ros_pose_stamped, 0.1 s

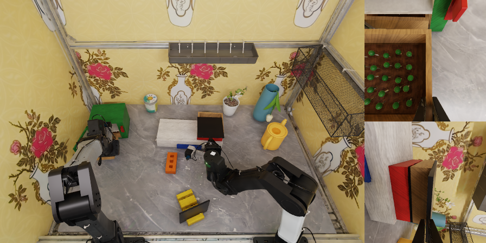R 394 -66 138, 98 -3 -18, 18 1 98, 4. L 379 383 93, 46 2 -89, 7 -100 1, 7. Camera -130 61 894, 65 0 -76, 0 -100 0
right_pose: {position: {x: 0.3941, y: -0.0657, z: 0.1382}, orientation: {x: 0.546, y: 0.540, z: 0.442, w: 0.464}}
right_gripper: {position: 0.0037}
left_pose: {position: {x: 0.3792, y: 0.3834, z: 0.0927}, orientation: {x: -0.971, y: -0.034, z: -0.238, w: 0.003}}
left_gripper: {position: 0.0068}

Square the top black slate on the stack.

right_pose: {position: {x: 0.3939, y: -0.0662, z: 0.1378}, orientation: {x: 0.546, y: 0.540, z: 0.441, w: 0.464}}
right_gripper: {position: 0.0027}
left_pose: {position: {x: 0.3991, y: 0.3825, z: 0.1095}, orientation: {x: -0.961, y: -0.029, z: -0.273, w: 0.009}}
left_gripper: {position: 0.0000}
